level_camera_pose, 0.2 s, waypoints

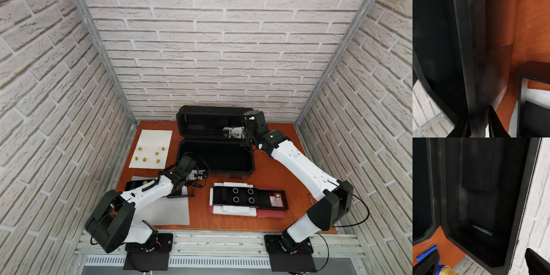R 177 597 549, -11 57 82, -7 -82 56, 92. L -100 800 433, 3 75 66, -5 66 -75, 20. Camera 895, 1 78 63, 100 -1 0
R544649387489557582493418556092 L475700358503575566495566425020

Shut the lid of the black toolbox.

R544650394487558581489418557093 L475700358503575566495566425000
